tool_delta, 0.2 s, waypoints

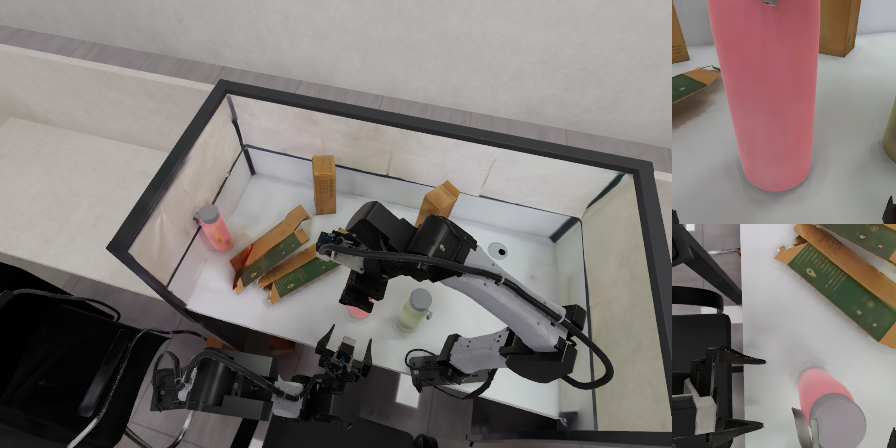R 24 669 264, -47 88 12, 30 3 95, 91. L 29 914 208, 36 14 92, 93 5 -37, 91. Camera 982, -1 86 50, 100 1 0

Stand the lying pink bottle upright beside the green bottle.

R500500500500500500501 L511497499502502495501
